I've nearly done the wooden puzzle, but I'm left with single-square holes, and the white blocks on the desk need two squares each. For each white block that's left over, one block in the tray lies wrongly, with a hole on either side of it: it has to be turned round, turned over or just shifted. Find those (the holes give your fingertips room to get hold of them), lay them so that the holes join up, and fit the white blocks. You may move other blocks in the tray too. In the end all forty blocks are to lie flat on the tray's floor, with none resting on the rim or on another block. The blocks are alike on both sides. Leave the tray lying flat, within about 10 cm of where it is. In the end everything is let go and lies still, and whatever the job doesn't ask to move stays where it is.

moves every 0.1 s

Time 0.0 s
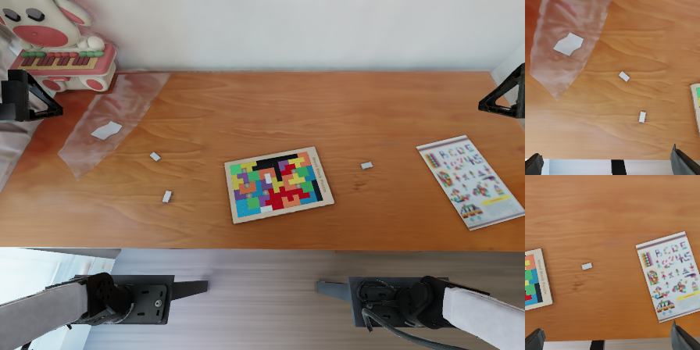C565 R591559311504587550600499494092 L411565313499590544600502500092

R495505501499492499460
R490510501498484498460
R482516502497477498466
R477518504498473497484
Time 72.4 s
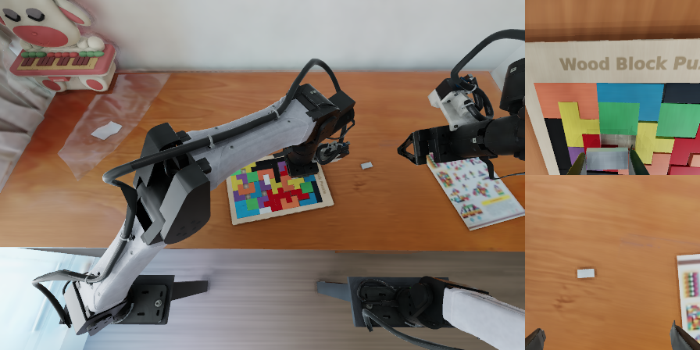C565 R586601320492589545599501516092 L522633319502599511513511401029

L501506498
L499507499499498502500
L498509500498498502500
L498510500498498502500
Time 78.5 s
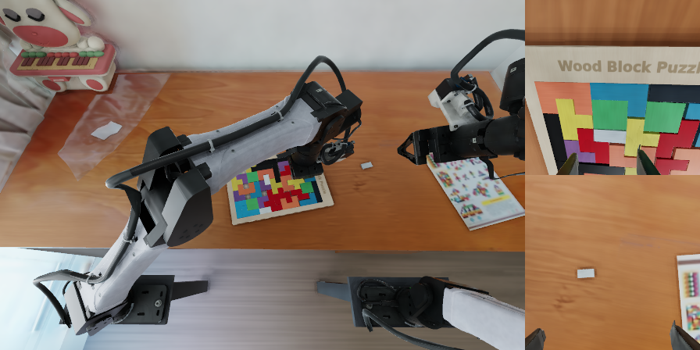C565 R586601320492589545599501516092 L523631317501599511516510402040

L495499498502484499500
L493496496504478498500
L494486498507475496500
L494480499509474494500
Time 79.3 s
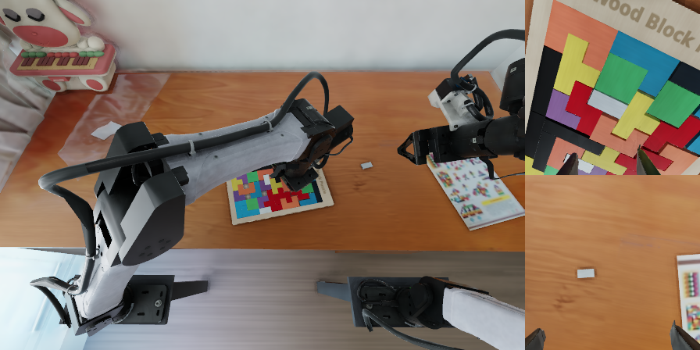C565 R586601320492589545599501516092 L516631312496598517557516419040

L485490498509472494500
L485489498509472493500
L485490498509472493500
L485492497509473493500
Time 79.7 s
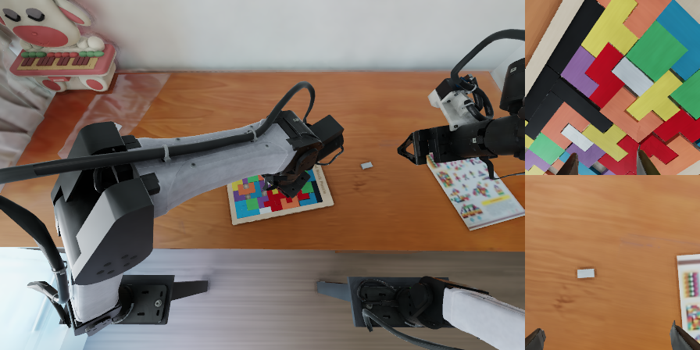C565 R586601320492589545599501516092 L510631310495597522577518438040

L485493497509473493500
L485494498509473492500
L485494498510473492500
L486495499510473491500
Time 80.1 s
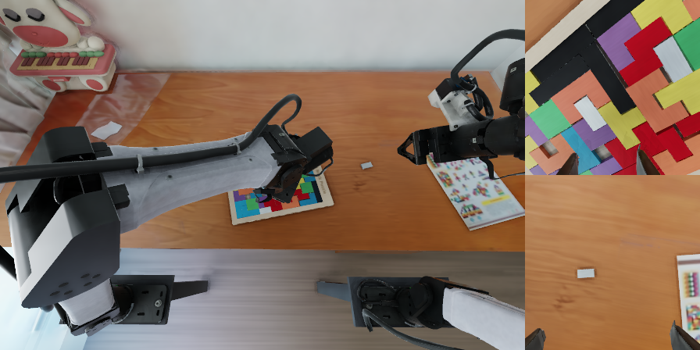C565 R586601320492589545599501516092 L505632307494596527590517461040

L486496498510473491500
L487497499510473491500
L488497500509474491500
L493496503508480493500
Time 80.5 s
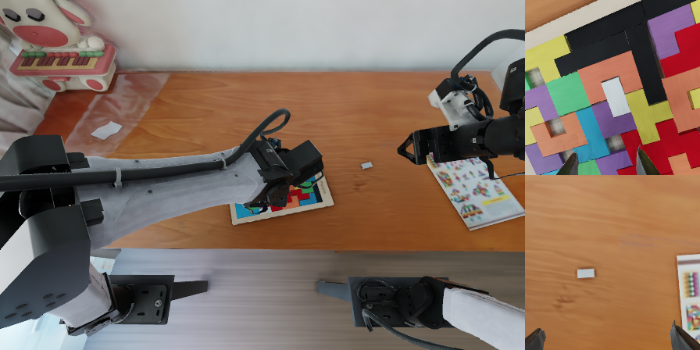C565 R586601320492589545599501516092 L500633305493595532598513485040

L494495504508482493500
L496496504508483493500
L495496502508483493500
L496497503508482492500
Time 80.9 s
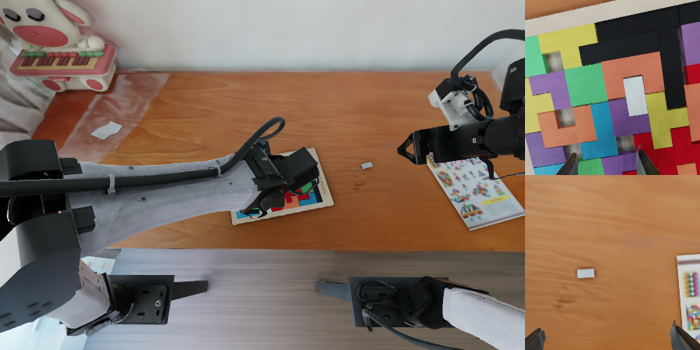C565 R586601320492589545599501516092 L498634304492593535600508501040

L496498503509480491500
L496498504508482492500
L498496504507488495500
L500494506506493497500
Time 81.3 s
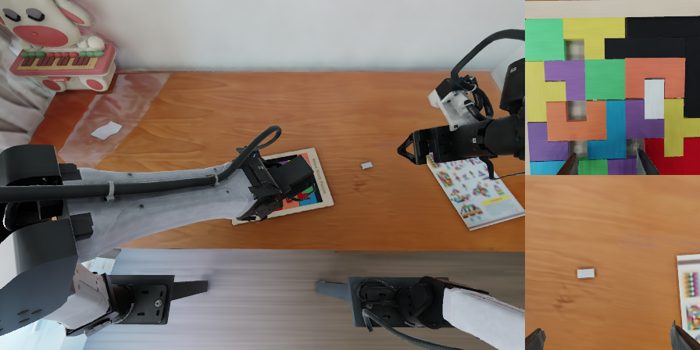C565 R586601320492589545599501516092 L496635304491592538599503516040

L502492506505496497500
L502493506504497498500
L502493506504498498500
L502493506504499498500
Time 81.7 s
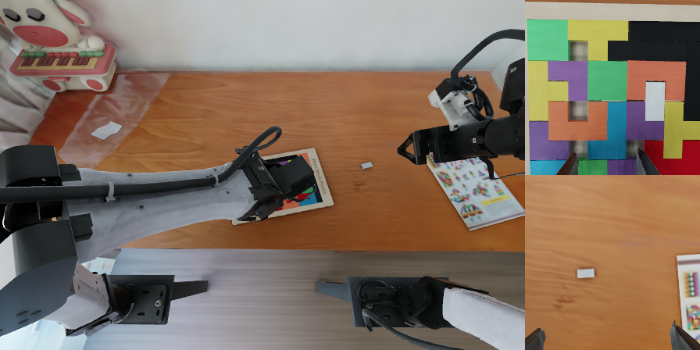C565 R586601320492589545599501516092 L497635304491592539598501518040

L502493505504499498500
L500496503
hold
hold
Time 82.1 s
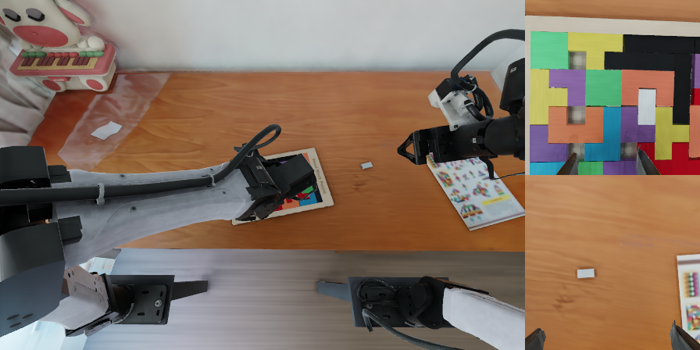C565 R586601320492589545599501516092 L497633305492591542598500519040

hold
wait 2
L500503499
L499506499501501500500
L498507499
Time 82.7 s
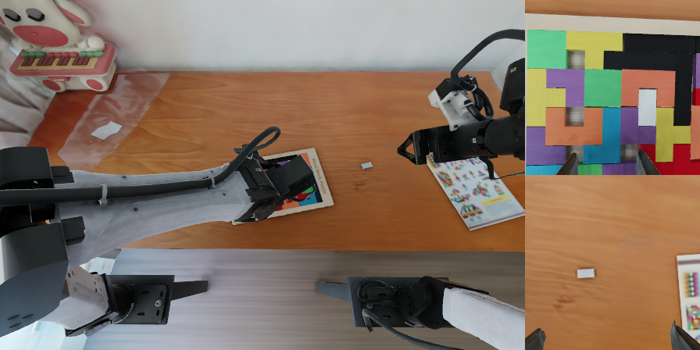C565 R586601320492589545599501516092 L497634305493590542598499519040

L497507498499501502500
L498506499
L498507499
L498507499
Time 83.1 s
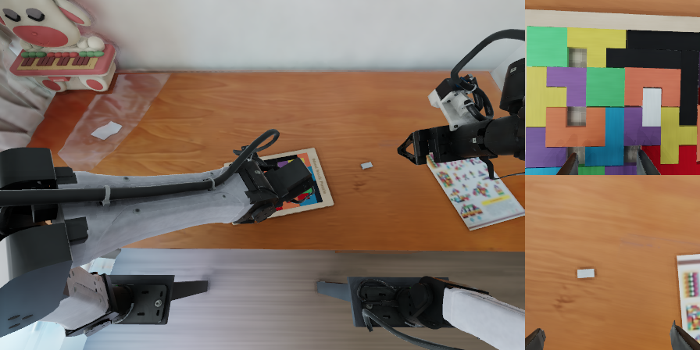C565 R586601320492589545599501516092 L496635305493590542598499519040

L498507499499501503500
L499505500
L499505500
L499505500
L500505500
L500505500
L500505500
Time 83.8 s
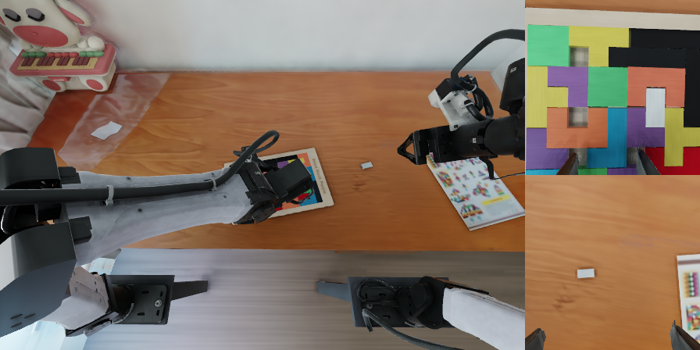C565 R586601320492589545599501516092 L496636305492590542598500519040

L500504500
hold
L502500500
L502499500
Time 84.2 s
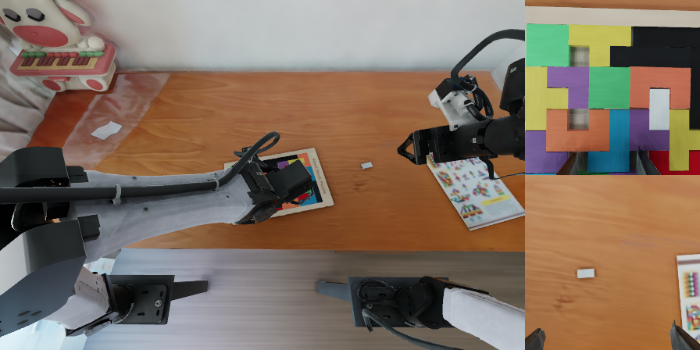C565 R586601320492589545599501516092 L496637305491590542598501518040

L502499500
L503499500
hold
hold
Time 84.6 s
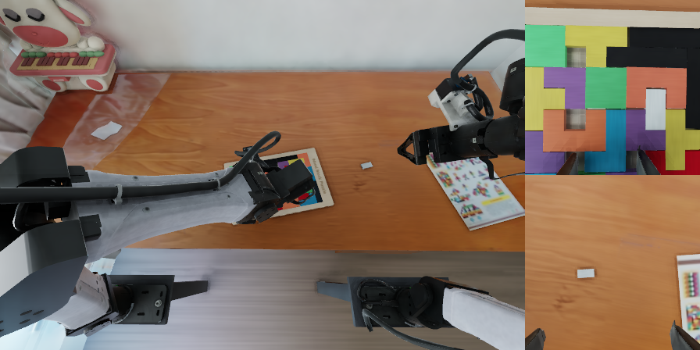C565 R586601320492589545599501516092 L496637305491590543598501518040

hold
hold
L500500500499500499483
L500500500499500499483
